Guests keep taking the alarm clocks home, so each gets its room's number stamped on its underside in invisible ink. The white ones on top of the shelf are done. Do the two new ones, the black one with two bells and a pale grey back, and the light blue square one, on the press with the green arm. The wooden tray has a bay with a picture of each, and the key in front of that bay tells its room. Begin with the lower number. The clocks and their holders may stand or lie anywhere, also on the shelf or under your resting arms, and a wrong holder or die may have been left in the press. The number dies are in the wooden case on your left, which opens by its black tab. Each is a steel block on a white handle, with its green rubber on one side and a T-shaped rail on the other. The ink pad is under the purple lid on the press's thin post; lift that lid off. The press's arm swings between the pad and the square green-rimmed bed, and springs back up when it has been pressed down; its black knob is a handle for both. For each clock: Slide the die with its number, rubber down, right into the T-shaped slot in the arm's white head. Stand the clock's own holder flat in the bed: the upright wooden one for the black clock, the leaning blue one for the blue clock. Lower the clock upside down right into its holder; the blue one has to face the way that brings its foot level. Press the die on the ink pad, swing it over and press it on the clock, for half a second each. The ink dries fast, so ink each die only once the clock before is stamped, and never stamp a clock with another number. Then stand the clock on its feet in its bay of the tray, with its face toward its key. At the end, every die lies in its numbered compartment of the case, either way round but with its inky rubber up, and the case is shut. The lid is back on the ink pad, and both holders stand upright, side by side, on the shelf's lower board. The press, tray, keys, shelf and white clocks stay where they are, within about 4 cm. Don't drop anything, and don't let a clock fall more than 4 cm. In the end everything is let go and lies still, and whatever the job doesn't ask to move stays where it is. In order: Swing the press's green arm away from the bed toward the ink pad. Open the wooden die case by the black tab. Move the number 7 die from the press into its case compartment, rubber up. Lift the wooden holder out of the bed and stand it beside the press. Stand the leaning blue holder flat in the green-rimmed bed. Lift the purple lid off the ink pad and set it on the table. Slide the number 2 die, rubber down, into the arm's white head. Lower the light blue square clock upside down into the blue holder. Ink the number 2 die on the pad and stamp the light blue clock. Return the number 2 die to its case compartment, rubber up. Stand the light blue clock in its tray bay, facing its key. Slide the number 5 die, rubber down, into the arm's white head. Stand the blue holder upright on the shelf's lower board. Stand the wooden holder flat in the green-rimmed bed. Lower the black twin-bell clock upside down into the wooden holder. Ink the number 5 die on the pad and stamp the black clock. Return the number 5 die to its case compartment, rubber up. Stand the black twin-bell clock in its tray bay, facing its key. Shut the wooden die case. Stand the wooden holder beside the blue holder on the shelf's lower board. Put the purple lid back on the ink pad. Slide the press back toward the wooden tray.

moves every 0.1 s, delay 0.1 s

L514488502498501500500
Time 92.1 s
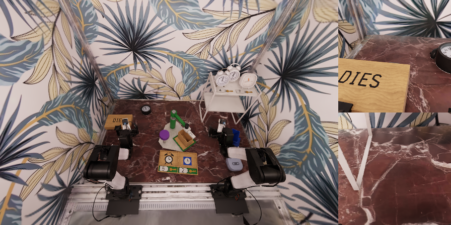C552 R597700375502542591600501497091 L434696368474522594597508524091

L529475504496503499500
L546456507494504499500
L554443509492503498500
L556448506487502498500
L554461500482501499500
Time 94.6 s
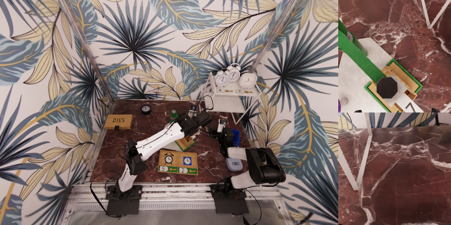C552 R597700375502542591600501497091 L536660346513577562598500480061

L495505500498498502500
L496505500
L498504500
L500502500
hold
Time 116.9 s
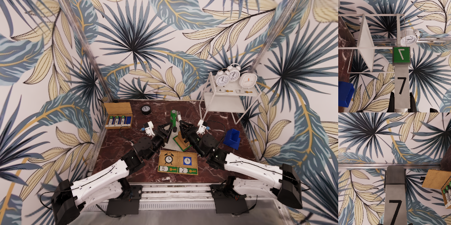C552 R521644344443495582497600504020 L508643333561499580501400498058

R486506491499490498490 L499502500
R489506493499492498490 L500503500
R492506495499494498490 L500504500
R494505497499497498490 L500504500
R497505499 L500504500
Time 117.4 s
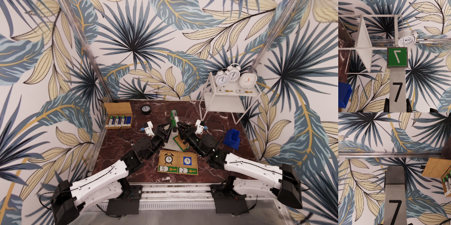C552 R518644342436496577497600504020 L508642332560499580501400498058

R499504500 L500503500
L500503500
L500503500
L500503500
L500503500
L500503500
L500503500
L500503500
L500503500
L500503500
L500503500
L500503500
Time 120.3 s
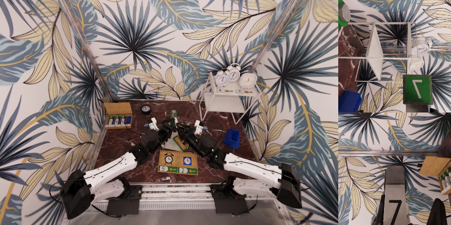C552 R517646342436497577499600503020 L512648343557507582507400503058

L506482502503501496500
L505482502503501496500
L505482501503501496483
L505484501503501496483
L504487501502501497490
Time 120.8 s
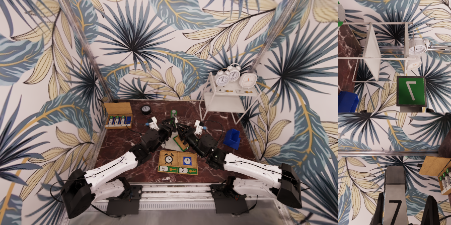C552 R517646342436497577499600503020 L513645343557504582505400502042

L503492501
L502496500
L502499499
L501500499500501500482
L500501500500501500482
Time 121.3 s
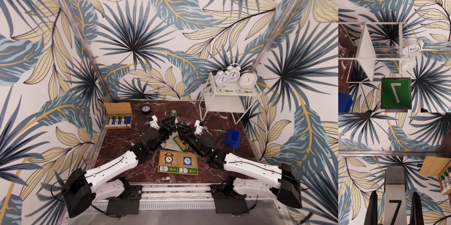C552 R517646342436497577499600503020 L513643344557502582503400501034

L500501500500501500489
hold
hold
hold
L499501500500499500484
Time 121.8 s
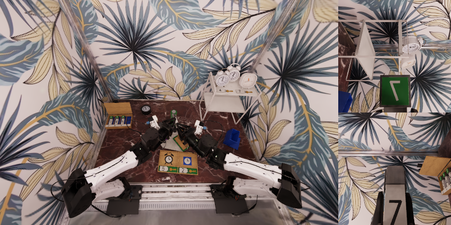C552 R517646342436497577499600503020 L514643343558502581503400500022

L499501500500499500484
L499501500500499500489
L499501500500499500489
L499501501500499500489
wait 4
R500500500500499500514
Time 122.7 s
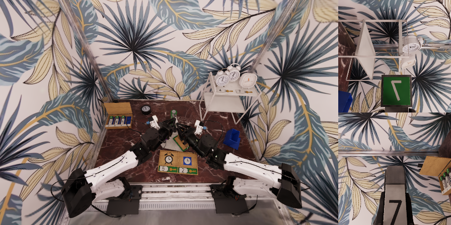C552 R517645342436497577499600503020 L514643343558502581503400500020

R500500500500499500506
hold
R500502501
R500502501
R500502501
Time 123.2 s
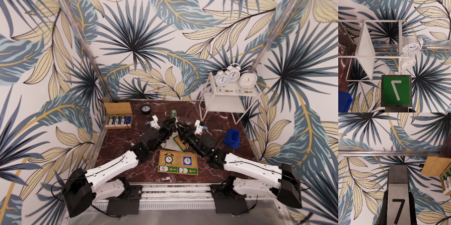C552 R517645342436496577498600503026 L514643343558502581503400500020

R500502500
R500502500500500499520
R500502500500500499520
R500502500500500499511
R500502501
R500502500
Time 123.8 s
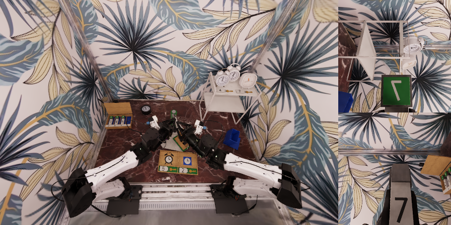C552 R517645341435496576498600504045 L514644343558503581503400501020

R500502500
R510502487
R521502474
R533511466501499492500
R538521466504498484500
R531537485506497472500
R521551499508496463500
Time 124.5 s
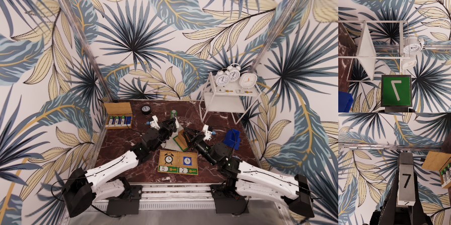C552 R529644330433494574503599510045 L514644343558503581503400501020

R512557507509494458512
R510562508509491456512
R509559505510489456517
R510554504510488457511
R510552503511487458517
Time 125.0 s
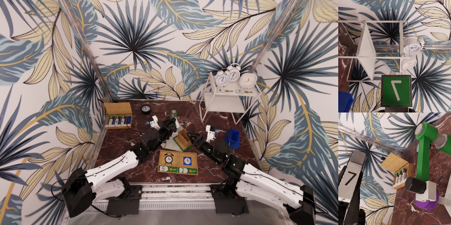C552 R536661335432519571548584524066 L514644343558503581503400501020

R511553504511488458511
R513554505511488458513
R514552505511488458508
R515550506511489459506
R516549506512489459500
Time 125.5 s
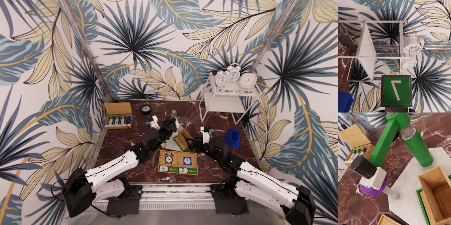C552 R541677337438542566577548542085 L514644343558503581503400501020

R517549508512490460500
R519548510512491460500
R511541518510494469500
R502534525508496479500
R499519522507499489500
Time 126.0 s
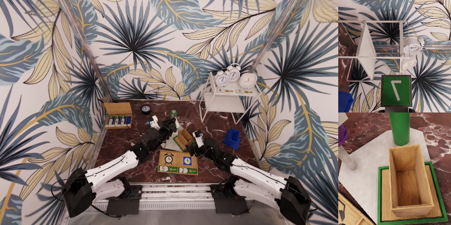C552 R544695340451560563582508557085 L514644343558502581503400501020

R500505516506501496500
R500494510506502500500
R502495508504502500500
R503497506503503500500
R503499505502503500500
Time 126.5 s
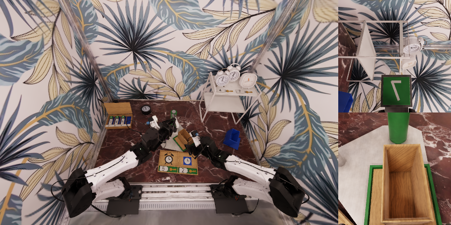C552 R543696343452560565581502558085 L514644343558502581503400501020

R502499504
R502501502
R502502501
R501503500
R501503500
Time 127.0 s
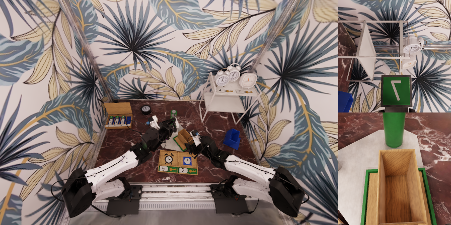C552 R543696344454558567582501557085 L514644343558502581503400501020

R500502499
hold
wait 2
R496507507500499500500
R492513514500497500500
R488517521500496500500
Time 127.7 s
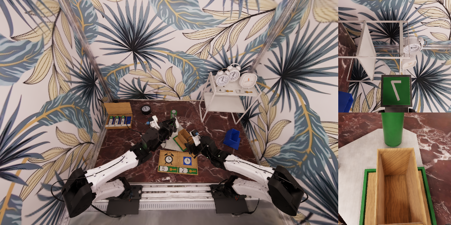C552 R544699346456560567583500555085 L514644343558502581503400501020

R485512522501495501500
R483501519504494503500
R481493519505494505500
R481488519506494505500
R482490518505494504500
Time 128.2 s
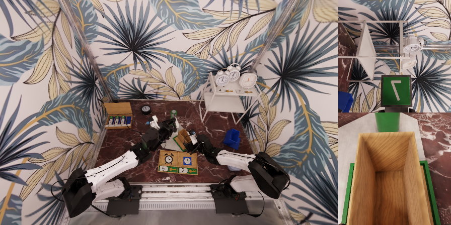C552 R542707351455563564582501557085 L514644343558502581503400501020

R484491515505495503500
R487491511504495503500
R488491510504496503500
R488492511503496502500
R487493512503496502500
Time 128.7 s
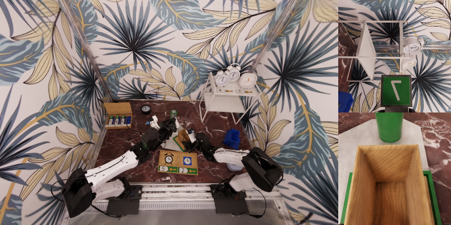C552 R539708355453561564581501558085 L514644343558502581503400501020

R487494512503497502500
R489493509503497502500
R490492507503497502500
R491490506503497502500
R491490505503497502500
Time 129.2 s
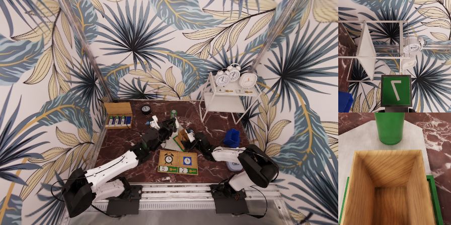C552 R538709356453561564581501559085 L514644343558502581503400501020

R491491505503497502477
R492491505502497502477
R493492504502497501487
R495495502
R498499500
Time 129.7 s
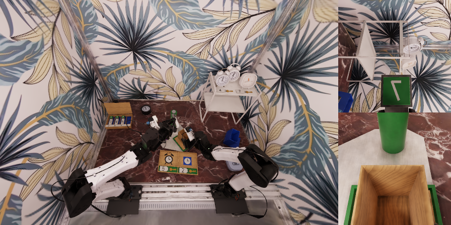C552 R536706357451558564580501560063 L514644343558502581503400501020

hold
R500501499499500500475
R500501500500500500475
R500501500499500500486
R501501500500501500486
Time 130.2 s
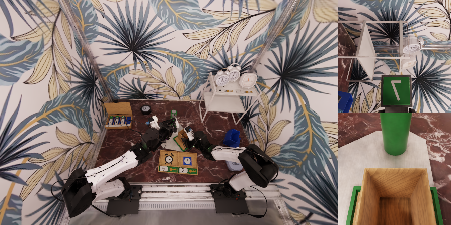C552 R536706357450559564579501561053 L514644343558502581503400501020

R501501500500501500486
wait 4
R500488499
R500474499
R500460499
R501447500
R517449508501505501490
R535458514499510500490
R556476522497516499490
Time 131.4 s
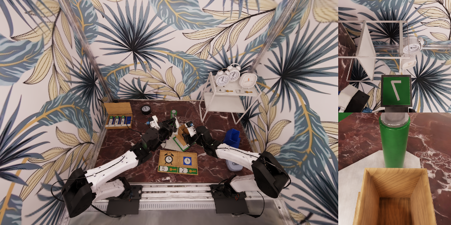C552 R541689361454557568583501556053 L514644343558502581503400501020

R568487528497520498490
R569501529498520499490
R566509530500520500490
R556519528502517501490
R548529526502514501490
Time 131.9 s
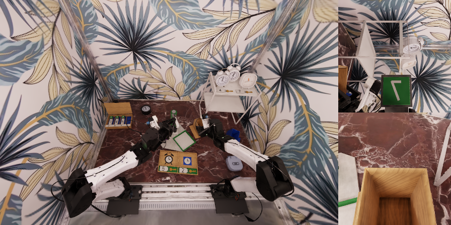C552 R568692373475561576595500531053 L514644343558502581503400501020

R529534517503508501490
R514531511504504501490
R501519507506500502490
R498509507508499502490
R497501507508499502490
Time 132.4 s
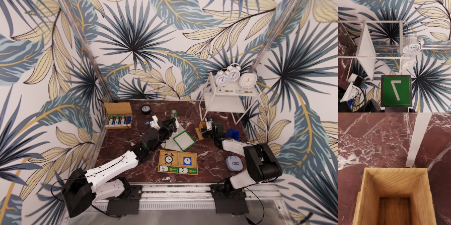C552 R577708376482563576597501522053 L514644343558502581503400501020

R497503504506499501490
R497502501504499501490
R498502499
R499501498
R500501498
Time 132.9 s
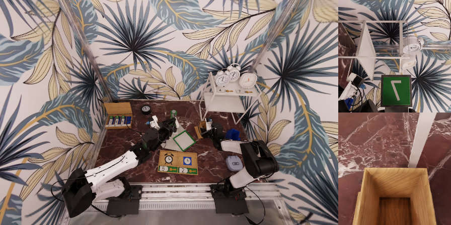C552 R577708378482559579597501522053 L514644343558502581503400501020

R500501498
R500501497
R499501498
R499501498
R499501498
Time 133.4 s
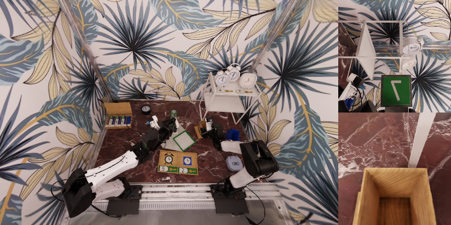C552 R577708378481558579597501522053 L514644343558502581503400501020

R500501498
R500501498
hold
R499501498
R500501498
R500501498
R500501498
R499501498
R500501498
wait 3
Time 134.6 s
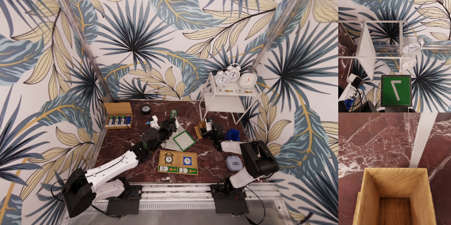C552 R576708377481558579597501523053 L514644343558502581503400501020

hold
R501501500499501500514 L485509507499501508490
L471519515499503515490
R501500501500501500520 L453532525498504524490
R500498502501501500509 L446543527497508531490
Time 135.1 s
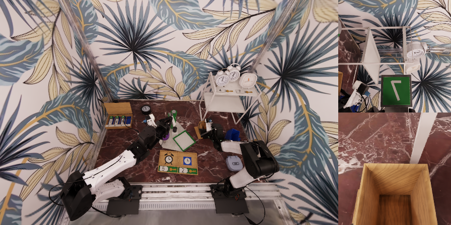C552 R576710376481560578597501523071 L501647351554509584516401501020

R502488492502500500505 L447554525494512536490
R505480480 L450557522492515538490
R511463465501502501500 L453557521492517538490
R515452458499503502500 L453559522492517538490
R531450461492509506500 L451561522491517538490
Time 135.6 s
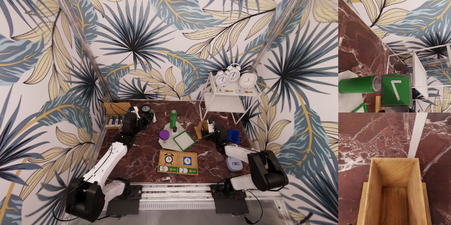C552 R578697368480556581597501523073 L476661364548536580553416506020

R546457465485515511500 L448560522492516538490
R560470470477521516507 L446557522492515537490
R562475469474522520507 L444556522493514537490
R563494466472523524508 L442555524493514536490
R562508464472523526505 L440556525493513537490
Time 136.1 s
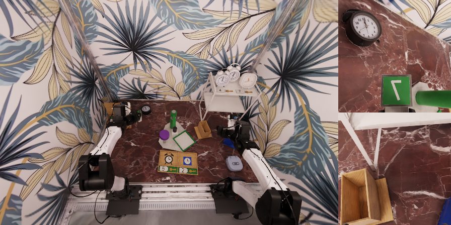C552 R606678359494564576598518492082 L452679377534560572585448503020

R557530465473522527500 L436556526492511537490
R552541468475521528500 L435556525492510538490
R532543485483514522500 L444555522493508533490
R516538502491508515500 L454554518493507527490
R501520511498502508500 L473552512494505517490
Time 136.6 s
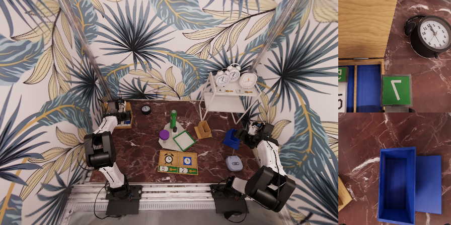C552 R628695348493583555582536456084 L427698389511576565599489496020

R499507511502500504500 L486547511497504510490
R499500508502500502500 L494532507499502505490
R498499506 L497521504
R498500505 L499515499
R498500505 L500516497
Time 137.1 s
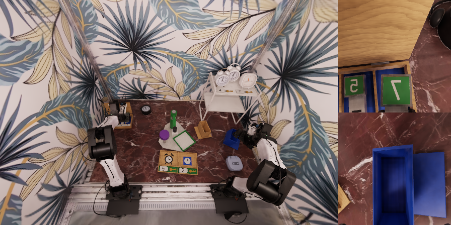C552 R628696349492583555581538455084 L425704392507575565600496493020

R498500505 L501518495496500500490
R499500504 L501518494496500499490
R500498503 L502518494496500499490
R501498502 L502516494496500499490
R501498501 L502511495497500499490
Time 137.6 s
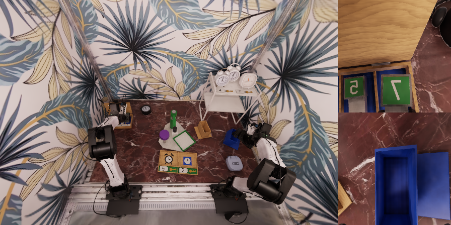C552 R628697350490583555581539456084 L425707391507577564600496493020

R501498501 L501504498
R501498501
R501498501
R501498501
hold
hold
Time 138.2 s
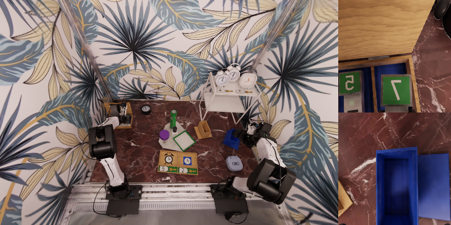C552 R628696350491582556581539456084 L425708391507577563600496493020

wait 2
R499509505 L500500501500499500490
R498518511500499500500 L500502503500498500490
R498526517 L500502505
R499531517 L499504507500497500490
R500531515500500500500 L498506507500497500490
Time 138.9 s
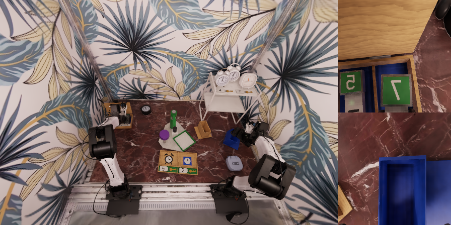C552 R627702355488582556581540458084 L424709391507578562600496494020

R501528513 L499506507
R502519508 L499502507
R501517506 L500502507
R501517504 L500505506
R501516501 L501505505
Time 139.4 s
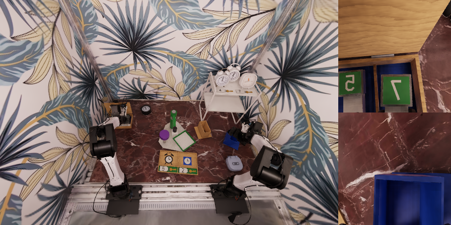C552 R627708361488581557582541459084 L424711392506578563600496496020

R501514497498501499500 L501509504
R501510495498501499500 L501513502
R501508495498501499500 L501513501
R500509494497502499500 L501513500
R500509493497502499500 L501511501
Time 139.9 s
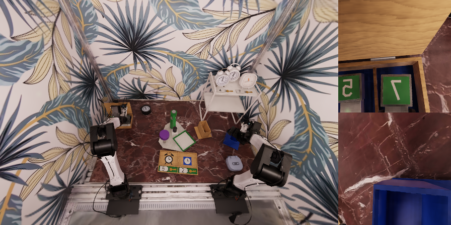C552 R627709361488581557582541459084 L424714392505577563600496496020

R500509493497501499500 L501510501
R500506495498501499477 L501511501
R501502499499500499477 L501511501
R501500500500500500463 L501509501
R500500500500500500475 L501506501
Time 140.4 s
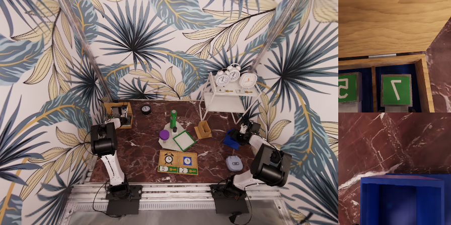C552 R627711360490582556582539457051 L424716392505577563600496496020

R500499500500500500487 L501504501
R500499500500500500487 L501503501
R500499500500500500487 L501503501
R499500500 L501504501
R500499500 L501503501
R500499500 L501503500
L501502499
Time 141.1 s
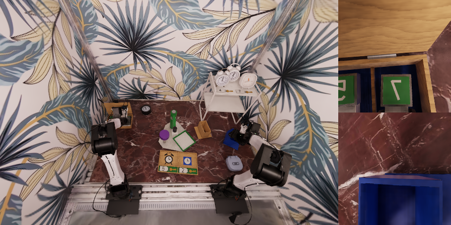C552 R627711360490582556581539457051 L424717393505577563600496496020

L501502499
L501502499
L501502499
L500502499
L501502499
L501502499
L500502499
hold
L500502499
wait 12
L501501499499500500514
L501501499499500500510
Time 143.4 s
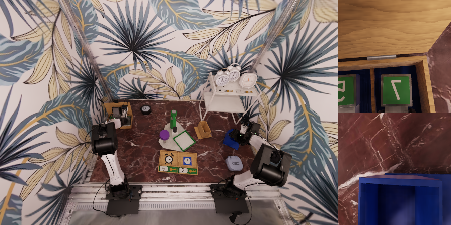C552 R627711360490583556581539457051 L424717393505577564600496497021

L501500499499500500508
L499498500
L499498499
L499498500
L499486499
L499475499
L508462492501503500500
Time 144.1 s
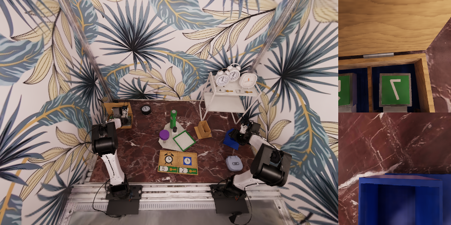C552 R627711360489583555581539457051 L425718392506579561600495496029

L516450486503507500500
L533436474507514500500
L547432464509520500500
L558438455509525499517
L561444452508527499517
